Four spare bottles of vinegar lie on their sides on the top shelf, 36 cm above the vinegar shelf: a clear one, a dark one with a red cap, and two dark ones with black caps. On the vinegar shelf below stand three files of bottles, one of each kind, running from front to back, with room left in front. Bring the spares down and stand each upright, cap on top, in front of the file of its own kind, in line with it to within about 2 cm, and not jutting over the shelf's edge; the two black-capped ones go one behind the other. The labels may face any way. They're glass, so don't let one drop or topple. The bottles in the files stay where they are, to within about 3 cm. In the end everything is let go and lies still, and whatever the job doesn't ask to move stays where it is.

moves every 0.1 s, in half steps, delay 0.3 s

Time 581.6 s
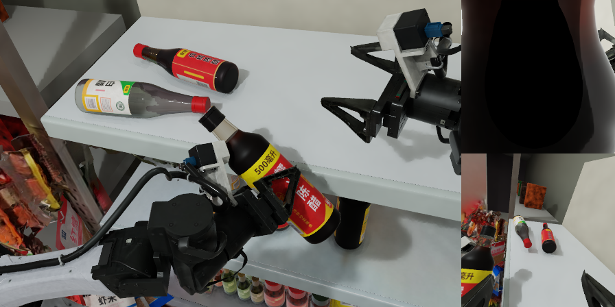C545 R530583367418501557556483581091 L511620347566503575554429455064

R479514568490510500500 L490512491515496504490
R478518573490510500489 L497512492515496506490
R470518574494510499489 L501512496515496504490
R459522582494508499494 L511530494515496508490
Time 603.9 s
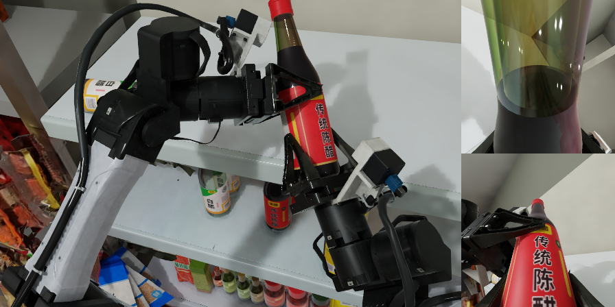C545 R520597352476449583583533545060 L521590360597517517524427436060

R486484490510492496490 L500500490
R486484490510492496490 L500500490
R486484490510492498490 L500500490
R486484490510492498490 L500500490
R486484490510492496490 L500500490
R486484490510492496490 L500500490
R486484490510492498490 L500500490
R486484490510492498490 L500500490
R486484490510492496490 L500500490
R486484490510492496490 L500500490
R486484490510492498490 L501500492
R486484490510492498490 L501500492
R487484492510492496490 L501500492
R487484492510492496490 L501500494
R487484492510492498490 L501500494
R489484492510492496490 L501500494
R489484492510492496490 L501500494
R482504499503496493533 L494476479509506492490
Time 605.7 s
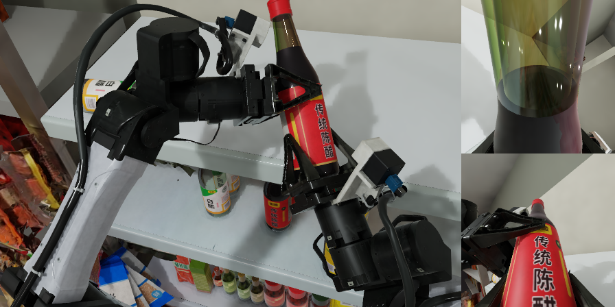C545 R520597352475449582583533545060 L521590360597517517524427436060

R477522508498500488533 L486452466516510485490
R472546517491506481526 L481440459519510483490
R469574532480514475500 L471412450526510475490
R471590533477518471500 L469404444528512473490
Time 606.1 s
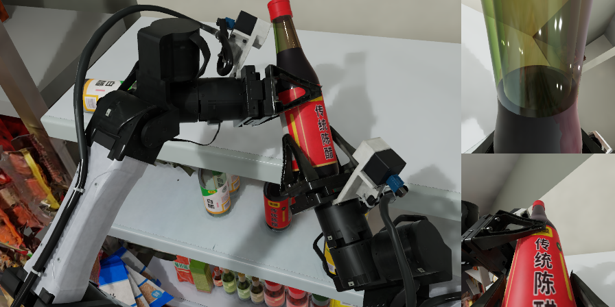C545 R520596351474447581581534548091 L521593360597520517526426438060

R471606533472520468500 L466398441530512473490
R478610512477518469500 L468402440528512473490
R486602490481514473500 L471408446526510475490
R491598469485510472500 L461428448533500476490
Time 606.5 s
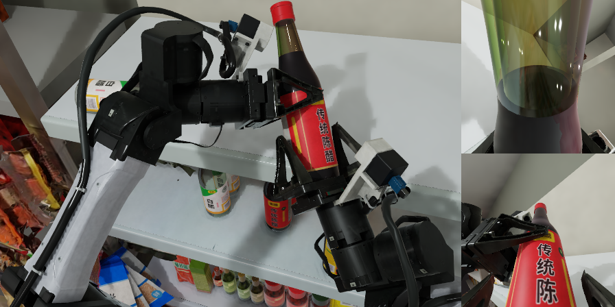C545 R520599352475450583583533545091 L521591360597518516524427436060

R489600457486510466500 L449446448539492479490
R488592465486512464500 L445454450538490482490
R500578478495514458500 L440470457538480484490
R510562484505512457500 L441488463540472485490
